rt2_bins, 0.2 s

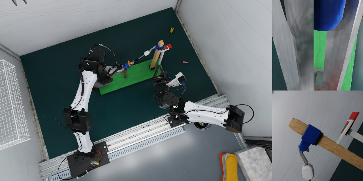R 265 -216 280, 96 -29 4, -11 -47 -87, 58. L 378 54 125, 6 -24 -97, -100 -3 -6, 63. Camera 9 12 1093, 23 -8 -97, -34 -94 0

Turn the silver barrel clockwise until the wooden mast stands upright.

0 128 128 128 128 128 128 91 126 130 132 126 100 141 76
